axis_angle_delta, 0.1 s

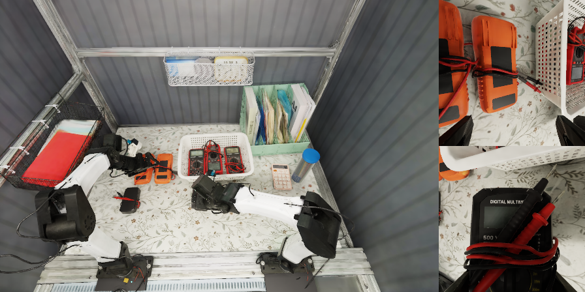R 212 16 111, 35 41 -84, 5 -91 -42, 66. L 373 256 131, 35 -51 -79, 1 -84 55, 85. Camera -119 -49 873, 63 -1 -78, -3 -100 0

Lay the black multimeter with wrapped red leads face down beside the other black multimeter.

right position: 0.1 0.5 2.6; rotation: 0.99 0.01 0.12 13.2; gripper: 2.5
left position: -1.1 -3.6 3.2; rotation: -0.99 -0.10 -0.04 15.6; gripper: 8.7
